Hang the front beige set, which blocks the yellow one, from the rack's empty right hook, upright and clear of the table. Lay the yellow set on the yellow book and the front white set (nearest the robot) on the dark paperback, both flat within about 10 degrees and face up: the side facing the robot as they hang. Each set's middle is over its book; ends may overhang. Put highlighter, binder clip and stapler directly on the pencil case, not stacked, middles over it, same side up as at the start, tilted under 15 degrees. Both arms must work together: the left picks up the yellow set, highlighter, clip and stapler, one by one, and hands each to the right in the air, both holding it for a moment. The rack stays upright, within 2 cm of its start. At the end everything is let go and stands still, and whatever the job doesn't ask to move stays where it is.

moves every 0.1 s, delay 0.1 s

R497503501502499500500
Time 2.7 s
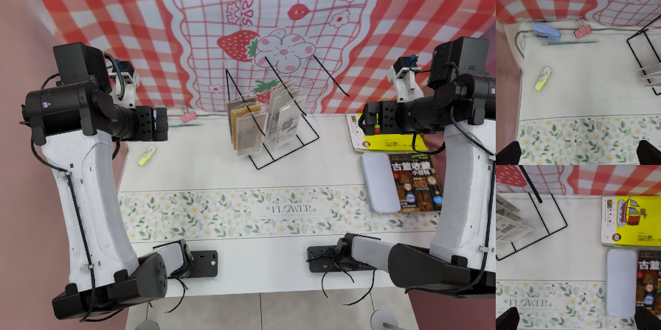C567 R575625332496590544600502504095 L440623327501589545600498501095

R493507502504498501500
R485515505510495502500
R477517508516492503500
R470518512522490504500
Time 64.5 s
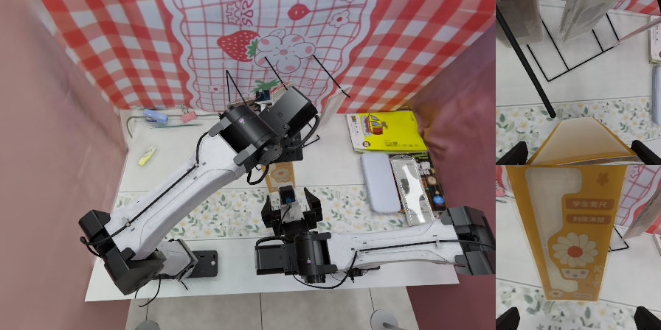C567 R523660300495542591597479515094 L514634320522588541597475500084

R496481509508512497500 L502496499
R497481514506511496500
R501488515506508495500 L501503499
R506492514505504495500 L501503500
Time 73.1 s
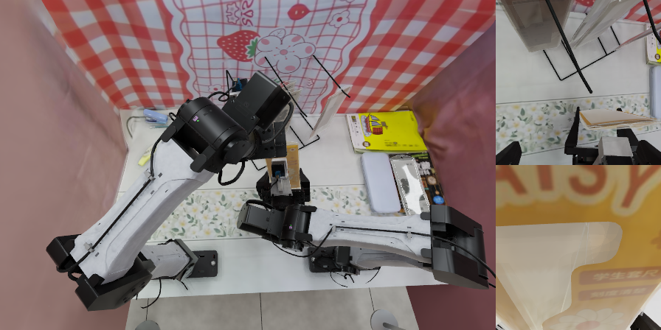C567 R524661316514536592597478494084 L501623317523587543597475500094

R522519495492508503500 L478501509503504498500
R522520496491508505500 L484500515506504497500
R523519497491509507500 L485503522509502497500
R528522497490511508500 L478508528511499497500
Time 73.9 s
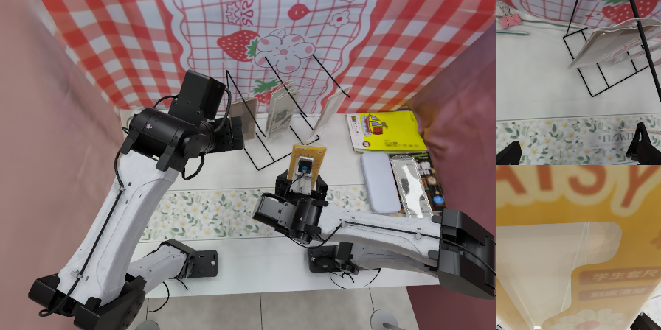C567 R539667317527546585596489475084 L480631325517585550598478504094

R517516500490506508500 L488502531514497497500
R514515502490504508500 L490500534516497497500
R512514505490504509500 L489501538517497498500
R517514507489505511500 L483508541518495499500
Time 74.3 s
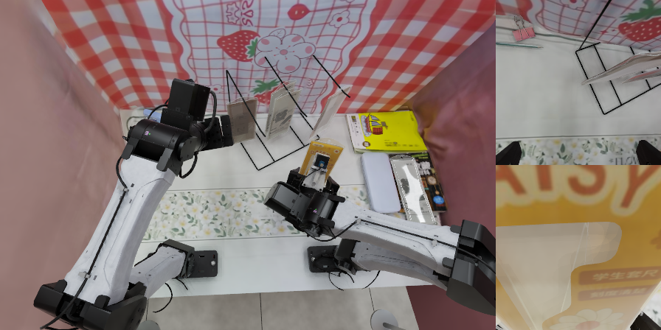C567 R547670318532553578593496465084 L474637332513581557597479508094

R509512505491502509500 L488502535516496499500
R506511507490501509500 L489501537517496500500
R506511509490500510500 L488500540518495501500
R511510512490502512500 L483507543518494502500
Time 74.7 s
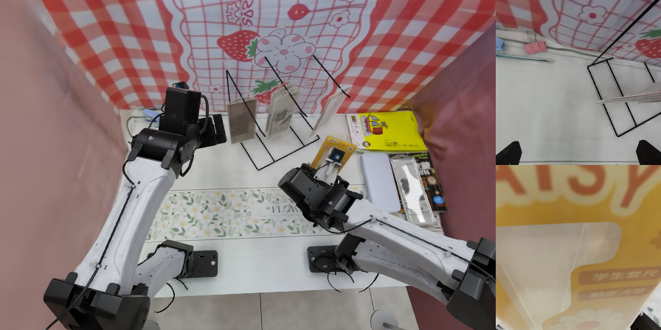C567 R554671321534561572590502456084 L468644339508577564597481511094

R505507510492499511500 L487504537515495501500
R501507512492498512500 L488506538515495502500
R502506515492498513500 L488507540515495503500
R505503519492500515500 L484514543515494504500
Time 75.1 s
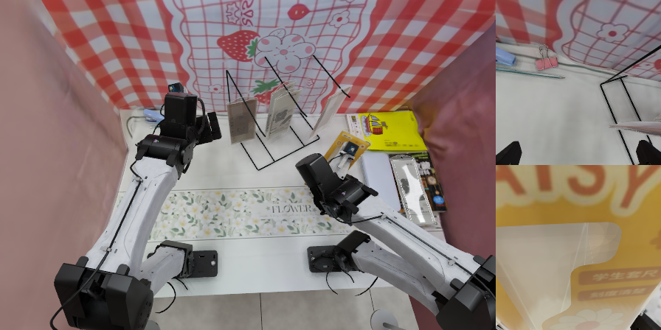C567 R561673323535568564585506448084 L463651346501571570597483516094

R499500518494497513500 L487509537513496503500
R496497521495496514500 L487507537515496503500
R498497522495497515500 L487506539516496504500
R503497525495499516500 L485513542516495505500
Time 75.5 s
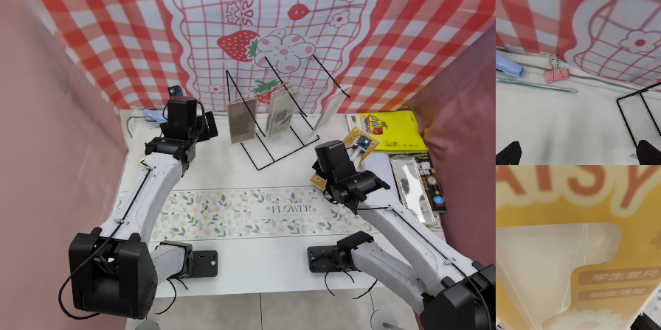C567 R567674326532576556580510441084 L458659354494567574597488520094

R498497522496497513500 L488509535513496504500
R497497522496497514500 L488508535514496504500
R499497524496498515500 L488506537516496505500
R505496526495500516500 L485514540516495506500
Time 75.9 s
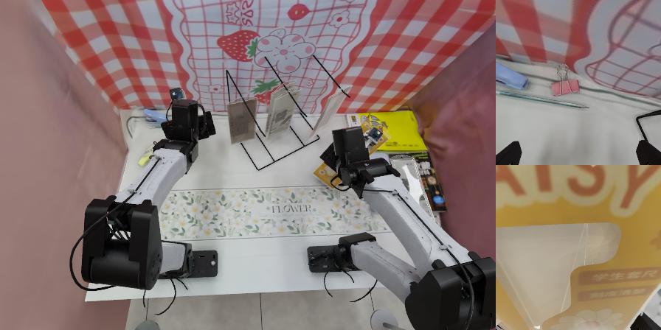C567 R572674331528582550574515435084 L454668361487563577597493523094

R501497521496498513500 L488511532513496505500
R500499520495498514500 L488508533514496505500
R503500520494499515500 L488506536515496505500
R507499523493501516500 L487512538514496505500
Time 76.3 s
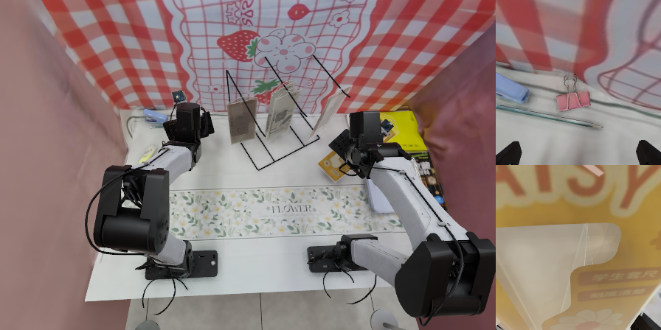C567 R577673336522587544568519429084 L451677368479558579596498526094

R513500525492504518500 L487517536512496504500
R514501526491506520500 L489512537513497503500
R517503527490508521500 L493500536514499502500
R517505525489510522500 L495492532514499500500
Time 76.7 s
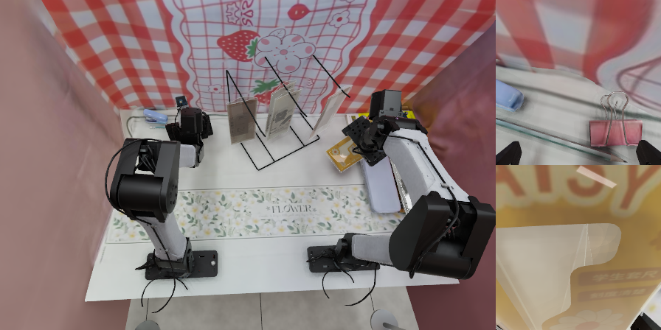C567 R586672344516593534556520420084 L447690374474556579595503530094

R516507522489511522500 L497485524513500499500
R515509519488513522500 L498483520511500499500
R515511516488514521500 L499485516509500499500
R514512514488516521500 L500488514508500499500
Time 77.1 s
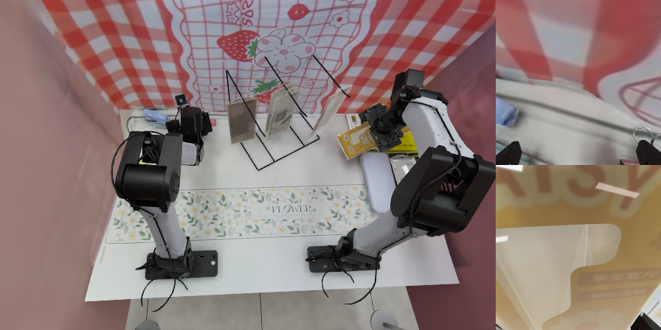C567 R596674352506597522539518410084 L446690378473551581595503530094

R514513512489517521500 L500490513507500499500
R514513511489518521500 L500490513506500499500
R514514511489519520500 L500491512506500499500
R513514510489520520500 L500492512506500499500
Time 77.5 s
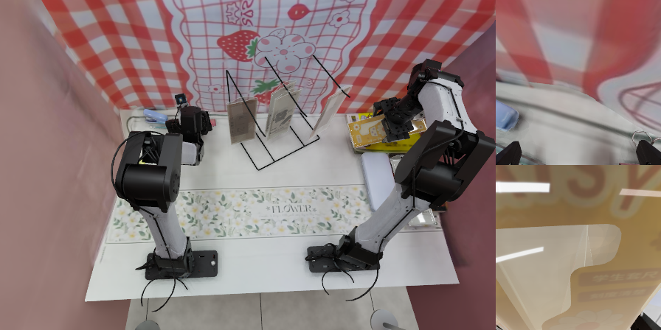C567 R606676359497599513519513403084 L446689378473550582595502530094

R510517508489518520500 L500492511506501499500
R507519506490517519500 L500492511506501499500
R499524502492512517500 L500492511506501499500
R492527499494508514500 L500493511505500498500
